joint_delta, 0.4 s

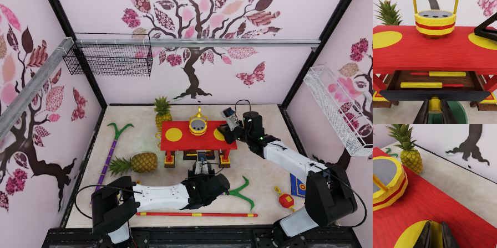R joints 19 90 60 0 -19 -10, 419 -102 193, 66 57 -49, 65 -76 0, 16. L joints -70 96 56 -6 -64 -44, 267 3 157, 95 1 -32, 1 -100 1, 17. Camera -118 65 880, 63 -1 -77, -1 -100 0

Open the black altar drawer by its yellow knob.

R502499501488505501499 L455486505392486408494
